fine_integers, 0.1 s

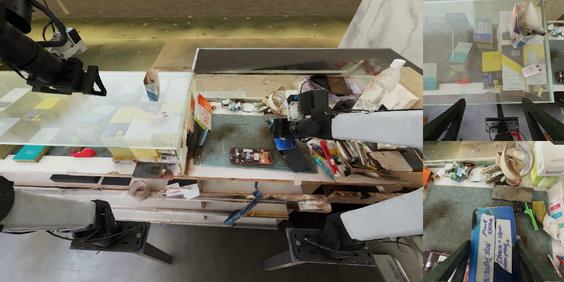R 371 -237 74, 65 16 -74, 12 -99 -12, 72. L 273 349 304, 48 0 -88, -3 -100 -1, 92. Camera -90 -1 549, 64 5 -77, 5 -100 -2
37055,-23747,7436,-27964,-1025,-10543,7212,27314,34925,30388,-30378,507,-7828,9220

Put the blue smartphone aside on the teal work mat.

40302,-20688,8741,-28256,-591,-10943,6557,27316,34925,30395,-30377,506,-7833,9220
